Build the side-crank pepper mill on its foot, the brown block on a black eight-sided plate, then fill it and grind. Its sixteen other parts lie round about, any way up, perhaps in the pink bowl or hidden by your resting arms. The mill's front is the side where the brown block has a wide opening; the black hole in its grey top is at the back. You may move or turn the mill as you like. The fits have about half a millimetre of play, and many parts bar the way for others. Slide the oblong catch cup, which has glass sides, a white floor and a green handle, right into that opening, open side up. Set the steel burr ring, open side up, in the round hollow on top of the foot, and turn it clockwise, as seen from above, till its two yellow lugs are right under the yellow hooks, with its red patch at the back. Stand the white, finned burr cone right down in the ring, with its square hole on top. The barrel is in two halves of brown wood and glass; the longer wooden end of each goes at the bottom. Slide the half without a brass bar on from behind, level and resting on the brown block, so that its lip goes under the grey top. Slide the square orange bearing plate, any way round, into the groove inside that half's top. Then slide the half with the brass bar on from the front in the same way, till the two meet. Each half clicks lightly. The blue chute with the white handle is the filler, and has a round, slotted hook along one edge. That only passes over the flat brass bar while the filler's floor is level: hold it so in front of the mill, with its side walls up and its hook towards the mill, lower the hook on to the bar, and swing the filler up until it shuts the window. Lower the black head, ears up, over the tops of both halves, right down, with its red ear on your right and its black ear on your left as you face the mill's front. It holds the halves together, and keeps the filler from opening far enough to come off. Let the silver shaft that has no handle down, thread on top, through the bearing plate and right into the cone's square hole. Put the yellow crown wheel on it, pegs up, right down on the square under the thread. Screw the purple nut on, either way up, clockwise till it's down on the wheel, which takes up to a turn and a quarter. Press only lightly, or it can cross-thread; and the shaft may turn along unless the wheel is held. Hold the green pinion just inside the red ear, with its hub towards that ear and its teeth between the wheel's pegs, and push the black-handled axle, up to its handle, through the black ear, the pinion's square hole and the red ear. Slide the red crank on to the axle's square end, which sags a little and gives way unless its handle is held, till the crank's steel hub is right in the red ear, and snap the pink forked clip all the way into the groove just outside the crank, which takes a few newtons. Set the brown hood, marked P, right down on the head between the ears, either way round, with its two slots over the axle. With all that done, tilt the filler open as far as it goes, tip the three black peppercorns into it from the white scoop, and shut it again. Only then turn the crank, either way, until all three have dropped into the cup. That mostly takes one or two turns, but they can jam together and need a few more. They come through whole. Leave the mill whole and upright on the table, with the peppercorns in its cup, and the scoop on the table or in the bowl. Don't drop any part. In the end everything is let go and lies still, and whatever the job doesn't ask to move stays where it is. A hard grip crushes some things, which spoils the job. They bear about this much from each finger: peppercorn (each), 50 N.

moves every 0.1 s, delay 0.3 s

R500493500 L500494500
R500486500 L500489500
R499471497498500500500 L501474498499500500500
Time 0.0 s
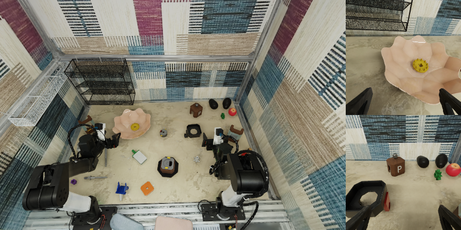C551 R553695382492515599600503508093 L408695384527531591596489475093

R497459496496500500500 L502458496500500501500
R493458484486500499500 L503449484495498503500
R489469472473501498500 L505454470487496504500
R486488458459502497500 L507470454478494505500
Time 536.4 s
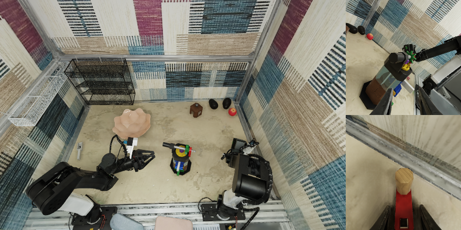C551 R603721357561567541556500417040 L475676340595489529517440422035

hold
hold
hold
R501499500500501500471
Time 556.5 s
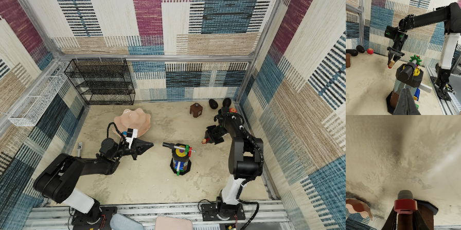C551 R544703371459591511541529414021 L474670351599490512510481402000

R493483476538454506490 L515511500506506505500
R492483477540455504490 L515511500502504504500
R491482479542456503490 L515510499499503503500
R490483480543458502490 L510508500498501502500
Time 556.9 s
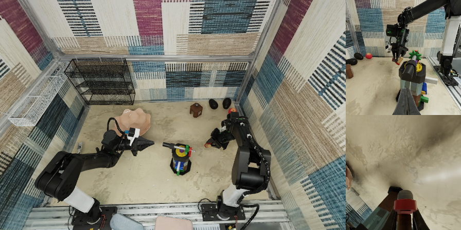C551 R545697362447583519572555458021 L475670353600496502502501400000

R489485479544459501490 L506506502
R488485479547460499490 L504506503
R488484479549461498490 L504506503
R488484481550463497490 L504506503
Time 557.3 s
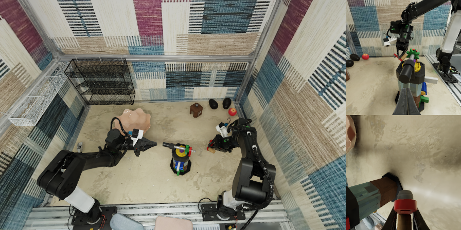C551 R545693356440576527579561505021 L478671352600497498498503400000

R488484483550465496490 L504505503
R487486483550467494490 L503504503
R487486483550469493490 L502502502
R487486484551471492490
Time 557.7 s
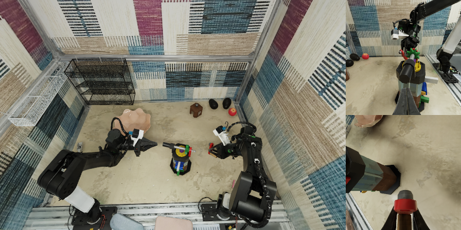C551 R545689349434566536572541556022 L479671352600497499499502400000

R487486485551473491490
R486487486549476491490
R486488488547478490490
R483487494542481492490
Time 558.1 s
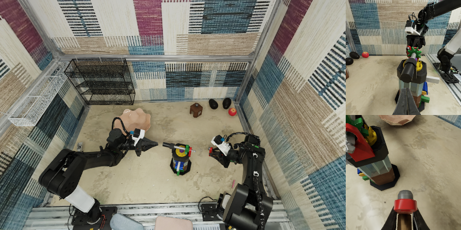C551 R543686344430556545553499584022 L479672353600498499499501400000

R481486499537483493490
R480485504530486495490
R480484507525488497490
R479486508518491500490
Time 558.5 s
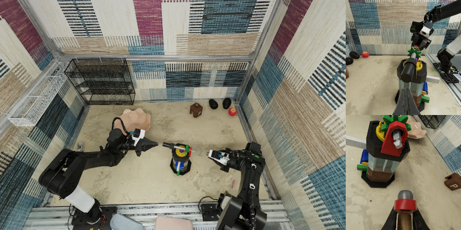C551 R541684341428546552532456584022 L479672353600498499499500400000

R479489508512494503490
R481492507507496505490
R486495507503499505490
R492498507500500505490
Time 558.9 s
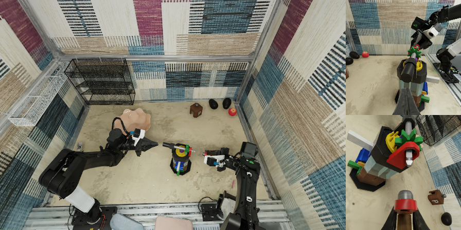C551 R535681342426540554517434573022 L479672353600498499499500400000

R496500505499501504490
R498501504498501504490
R498502502498500503490
R497503501498499503490
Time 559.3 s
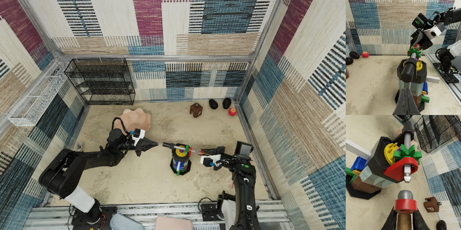C551 R531679343424536554516430569022 L479672353600498499499500400000

R497503500498499503490
R497502500499499503490
R498501500
R498499500
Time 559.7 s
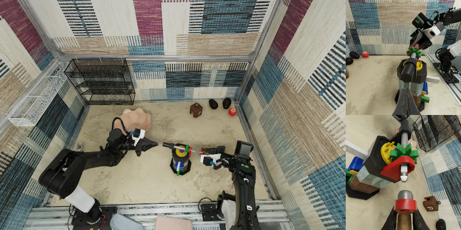C551 R531678344424535555518430569022 L479672353600498499499500400000

R498498499
R498498499
R499499499
hold
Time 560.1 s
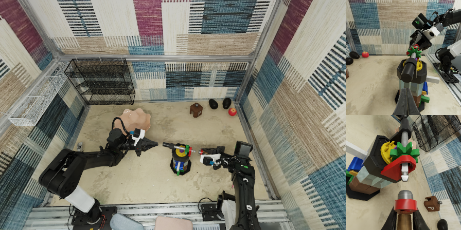C551 R531679344424535555519431570022 L479672353600498499499500400000

hold
hold
hold
hold
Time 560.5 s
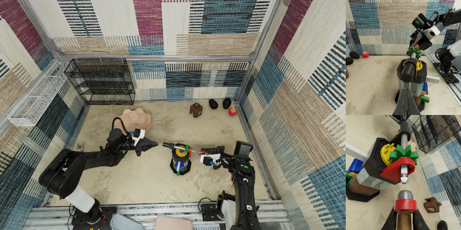C551 R531679344423534554519431570022 L479672353600498499499500400000

L505500501
L510500501
L514500501500499500500
L515499502
L512500502500497500500
L509501503500497501500
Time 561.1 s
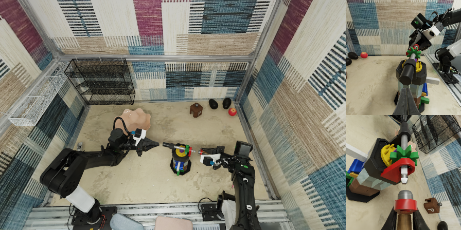C551 R530679344423533554519431570022 L482672352600498497497501400000

L504502503499497501500
L501502504
L501502502
L501502501
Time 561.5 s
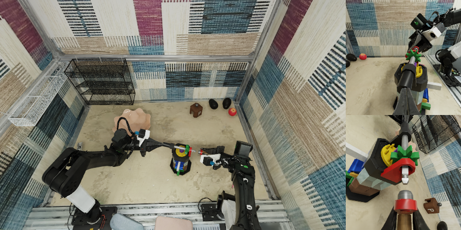C551 R530679344423533554518430569022 L485672352600498498498501400000

L501502501
hold
hold
hold
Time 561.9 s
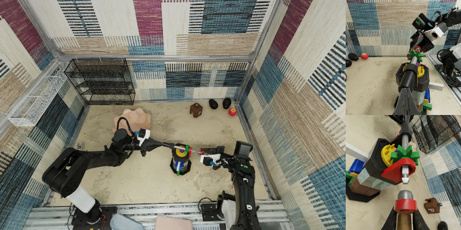C551 R530679344423533554519431570022 L485672353600498500500501400000

hold
hold
R498499501501500499490
R496499502502500498490
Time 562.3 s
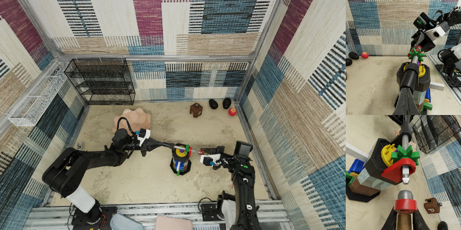C551 R530679344423533554519431570022 L485672353600499500501500400000

R495498504504500498490
R495499506504501497490
R499499506503502497490
R501498506503503498490
R502498505502503498490
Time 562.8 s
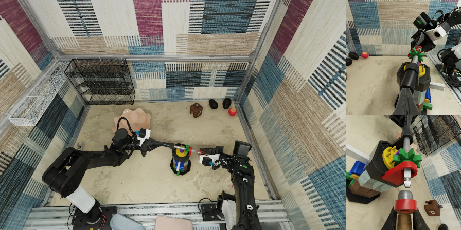C551 R529679344422533553517430570022 L485673353600499501501500400000

R502499504501503499490
R502499504
R502499504
R501499503
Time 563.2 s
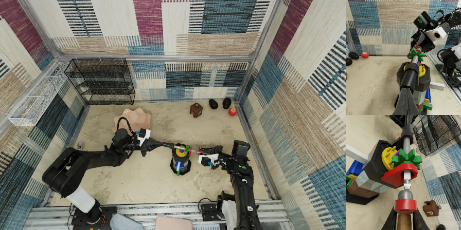C551 R528679345422533553517429568022 L485673353600499501501500400000

hold
hold
hold
hold
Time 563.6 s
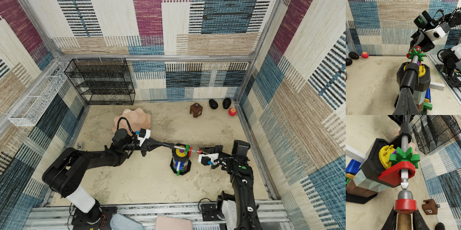C551 R529678345423533555517428568021 L485673353600499501501500400000

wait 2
R499500498501499500490
R498500497
R498499497501498500490
R498498498
R499498499
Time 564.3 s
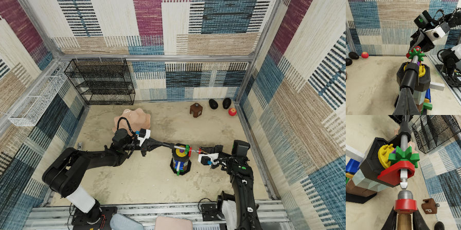C551 R529679345424534555517428568021 L485673353600499501501500400000

R499498498
R498498498
R498497498
R499498499
R499498499
R499497499
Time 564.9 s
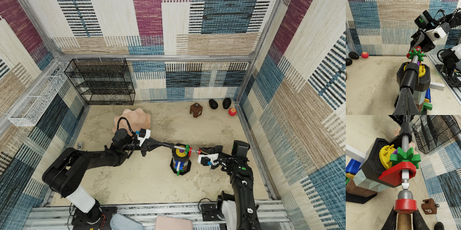C551 R529679345424533555517428567022 L485673353600499501501500400000

R499496499
R499497500
R500497500
R500497501
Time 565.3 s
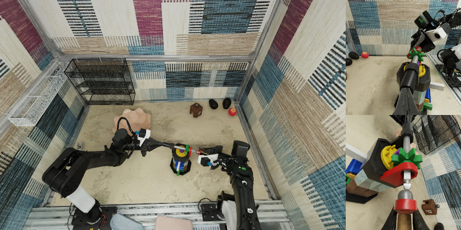C551 R528679345423534555516428567022 L485673353600499501501500400000

R500497501
hold
hold
hold
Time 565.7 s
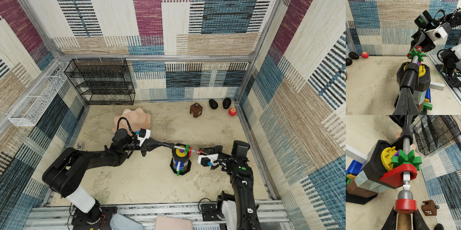C551 R528678345423533554516427567021 L485673353600499501501500400000

hold
R503501501
R506501501500501501490
R503501501
R499502501
R497502500
R498502501
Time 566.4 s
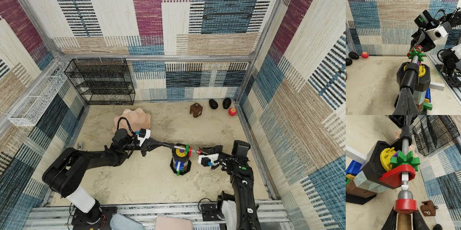C551 R529678345423532555516427566021 L485673353600499501501500400000

R500504501
R501505501
R501505501
R501505501
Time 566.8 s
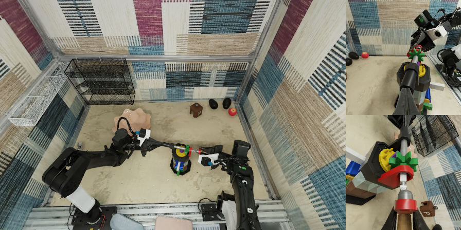C551 R528677345422532554516427566021 L485673353600499501501500400000

R501506501
R501506501
R501505500
R501503500
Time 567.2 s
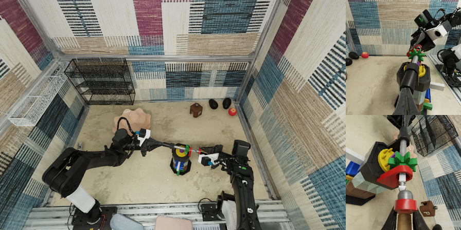C551 R528677345422531555517427566021 L485673353600499501501500400000

hold
hold
hold
hold
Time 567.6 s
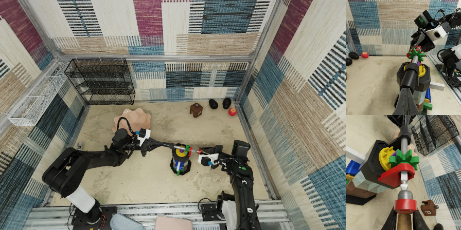C551 R528678345423532555517428567021 L485673353600499501501500400000

hold
R498500500
R497500501
R495500501
R495499502501500499490
R495498502
R496498502
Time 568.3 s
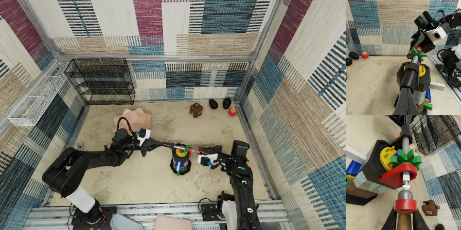C551 R528679345423533554517428567022 L485673353600499501501500400000

R498499502
hold
hold
hold
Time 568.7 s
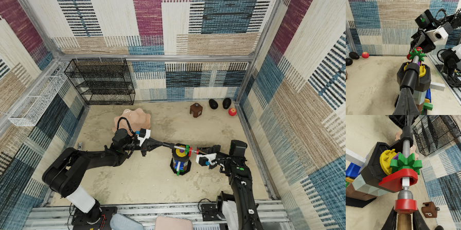C551 R526678345423533554516427567021 L485673353600499501501500400000

hold
R498499501501500501490
R497499501
R495499502502501501490
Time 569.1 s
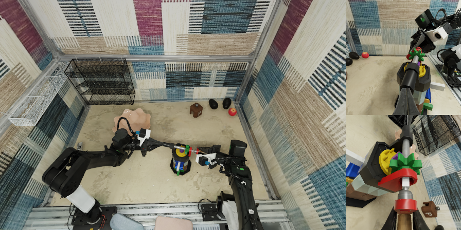C551 R526678346423533555516428567021 L485673353600499501501500400000

R495498502
R495499502
R496499502
R498500502
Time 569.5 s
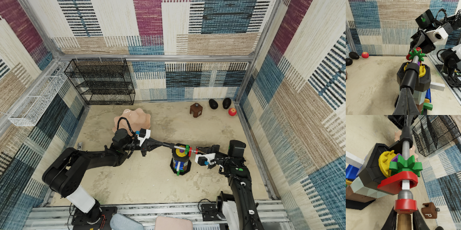C551 R525678346423532555517427566022 L485673353600499501501500400000

hold
hold
hold
hold
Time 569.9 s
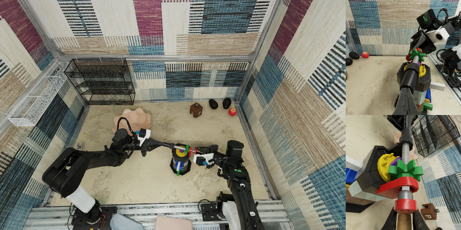C551 R524678346423532555517427566021 L485673353600499501501500400000

R499499501500499500490
R498499501
R496499501
R494497502
R493497502
R493497502
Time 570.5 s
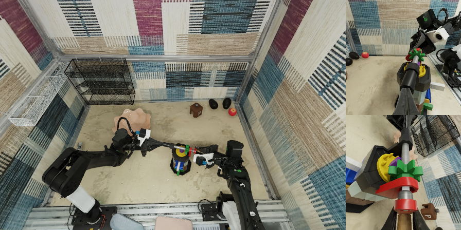C551 R523678346423531555517427566021 L485673353600499501501500400000

R493498502
R494498502
R496498501
R497498501
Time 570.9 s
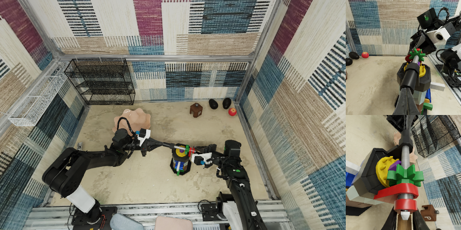C551 R521678347423532555517426565021 L485673353600499501501500400000

R498498500
R498498500
R497498500
R497498500
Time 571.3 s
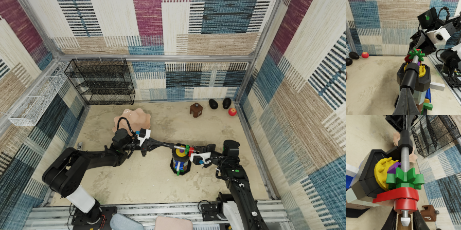C551 R521678347424532556517426565021 L485673353600499501501500400000

R498498500
R498498499
R498498499
R498498499
R498498499
R498498499
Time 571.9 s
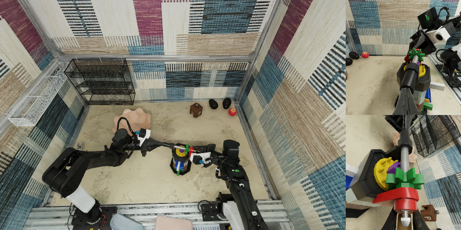C551 R521678347424532556517426565021 L485673353600499501501500400000

R498498499
R500499500500500500490
R502500501
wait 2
R501500500500501500515
R501500500500501500515
R502500500500501500512
R501503498
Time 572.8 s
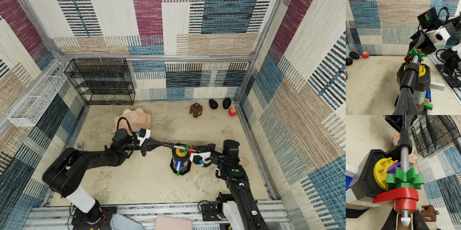C551 R521678348423532556517426565023 L485673353600499501501500400000

R501503498
R501503498
R502502497
R504502496
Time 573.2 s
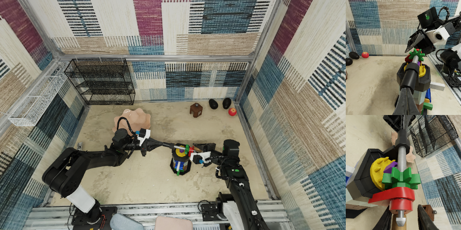C551 R521677348424531557518425564036 L485673353600499501501500400000

R508501493
R512499491
R518496488
R521493486
R518491487
R512491487501498497500
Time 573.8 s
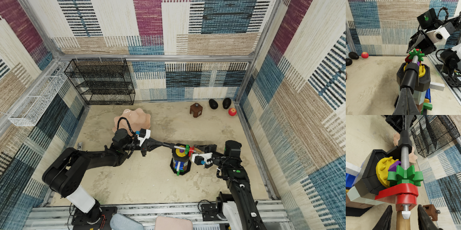C551 R522678346423531556519428567036 L485673353600499501501500400000

R505495490500497498500
R503498493
R502500497
R503499500
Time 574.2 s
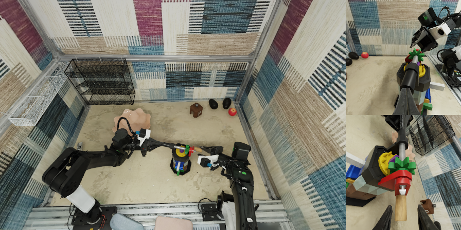C551 R528675343424531557519427565036 L485673353600499501501500400000

R503497501
R504497502501501498500
R504497502501502498500
R503499502
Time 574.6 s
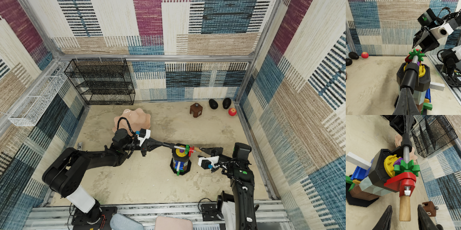C551 R527676341422531554518428567036 L485673353600499501501500400000

hold
hold
R503498500499503499495
R505495500497504499495
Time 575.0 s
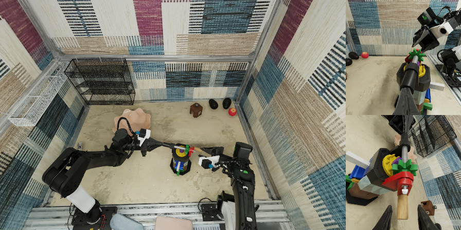C551 R528675341423531555517427566036 L485673353600499501501500400000

R511488498493509499489
R516484497489513500491
R521488496480519501495
R524496495472523504500
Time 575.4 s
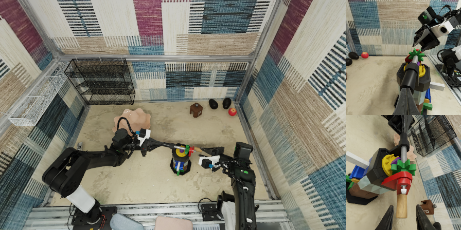C551 R529673341424533557519428566028 L485673353600499501501500400000

R527515498463527507500
R529532502457530510500
R530543503454531511500
R531543503456532510500
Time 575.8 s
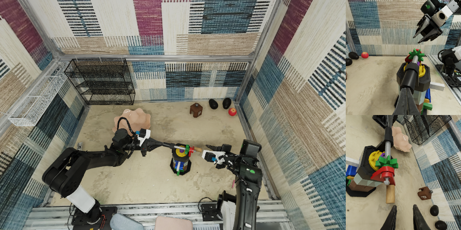C551 R535666341435540564530436570023 L485673353600499501501500400000

R533539501458534508500
R534538498459535507500
R535538494459537506500
R535538491459538504500
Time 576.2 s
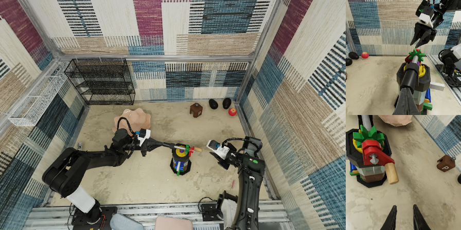C551 R544677343447561559556473578023 L485673353600499501501500400000

R534536487460538502500
R533533484462537500500
R534531480463538498500
R535531477462539497500
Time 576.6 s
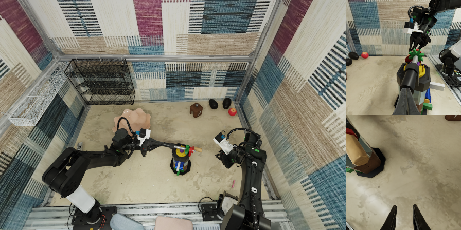C551 R554688342460580545580506560023 L485673353600499501501500400000

R534528474462539495500
R533525472463538493500
R532522468463537490500
R532520465463536488500
